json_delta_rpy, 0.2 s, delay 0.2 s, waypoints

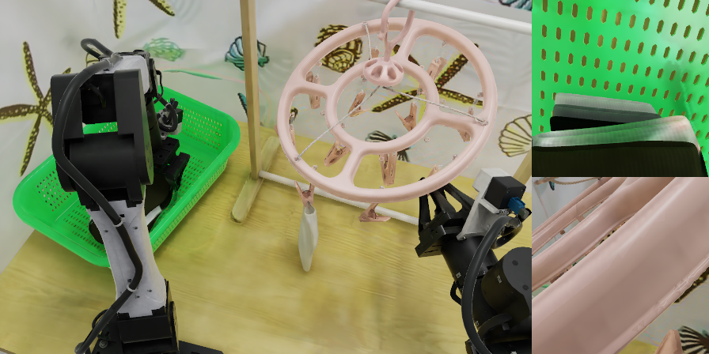R 245 -114 247, 88 46 11, 48 -85 -22, 22. L 300 351 56, -3 -1 -100, -11 -99 1, 92. Camera -222 12 780, 62 14 -77, 24 -97 1

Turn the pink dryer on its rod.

{"right": {"position": {"x": -29.5, "y": 29.0, "z": 10.6}, "rotation": {"roll": -6.8, "pitch": -1.9, "yaw": -2.2}, "grip": 0.23}, "left": {"position": {"x": 1.1, "y": -1.8, "z": 0.8}, "rotation": {"roll": 0.0, "pitch": -0.3, "yaw": -0.5}}}
